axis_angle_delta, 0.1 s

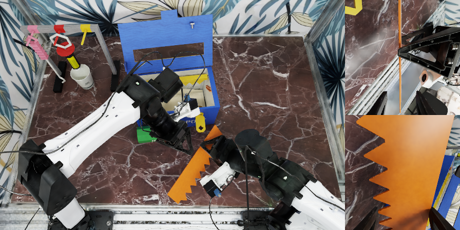R 193 -98 149, 40 61 -69, 40 56 73, 71. L 188 -19 206, -42 -54 -73, -41 -60 69, 43. Camera 3 1 867, 40 2 -92, 0 -100 -2

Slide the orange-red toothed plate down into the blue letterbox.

right position: 0.0 -0.1 -0.2; rotation: -0.54 0.66 -0.52 0.6; gripper: 3.0
left position: 0.0 0.0 0.0; rotation: 0.60 -0.80 -0.07 0.1; gripper: 4.4
